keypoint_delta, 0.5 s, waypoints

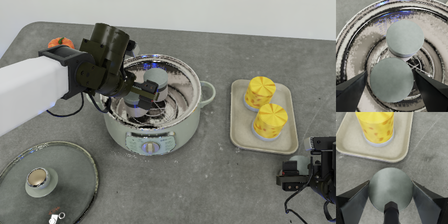R 293 550 255, -1 77 64, 100 0 1, 61. L -78 478 417, 25 82 52, 90 -1 -43, 70. Camera 605, 0 80 60, 100 0 0

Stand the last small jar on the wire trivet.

R497476503536500499453501500 L497475495502501499493501500
